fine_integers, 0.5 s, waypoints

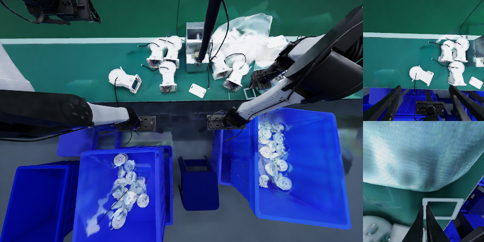R 200 -411 15, 0 1 -100, -99 -15 0, 7. L 277 299 316, 49 2 -87, 3 -100 0, 95. Camera -84 3 569, 17 -1 -99, -2 -100 0
20018,-41091,1467,-23834,20390,98,716,27690,29945,31576,-30305,-483,-7847,9460

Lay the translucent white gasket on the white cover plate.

19709,-40968,4066,-24100,20078,108,0,27682,29942,31581,-30307,-485,-7846,9460
